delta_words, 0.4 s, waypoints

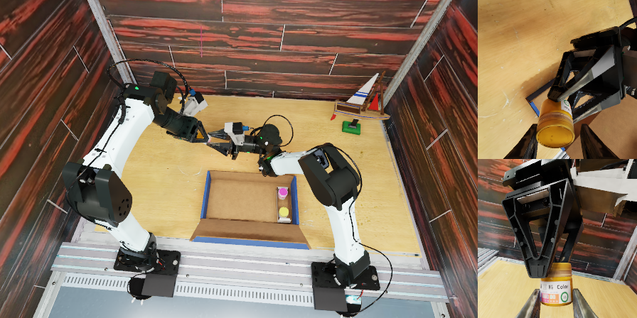R -83 658 506, -99 -15 3, 7 -22 97, 31. L -112 637 496, 59 80 13, 72 -45 -53, 41. Camera 883, 1 84 55, 100 -1 0

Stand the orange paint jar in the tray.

R right 1 down 1 near 1 tipaway 0 close 13 L left 3 up 2 near 1 tipaway 0 close 22
